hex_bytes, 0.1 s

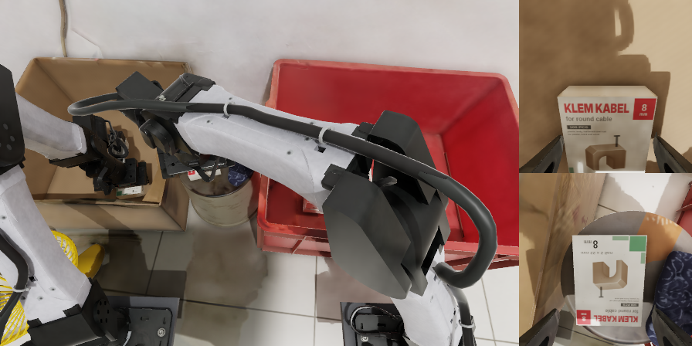R -119 500 259, -8 96 27, 97 1 24, 84. L -354 705 303, -1 99 14, 99 -1 16, 83. Camera 730, 0 90 43, 100 0 0

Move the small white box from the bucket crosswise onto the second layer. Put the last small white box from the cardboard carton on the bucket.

8027FB7F7800800800150800800800800800800164
